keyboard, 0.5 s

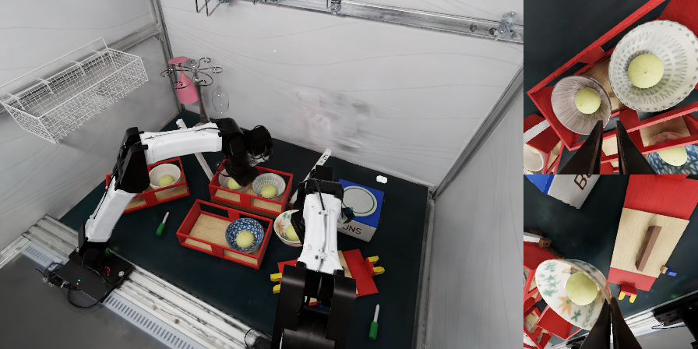R 120 674 387, 0 99 15, 38 14 -91, 4. L -59 702 623, 6 97 25, 68 14 -72, 19. Camera 817, 0 73 68, 100 0 0

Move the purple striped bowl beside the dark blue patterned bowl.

R> d2 f2 s1 x4 L> d1 f2 x1
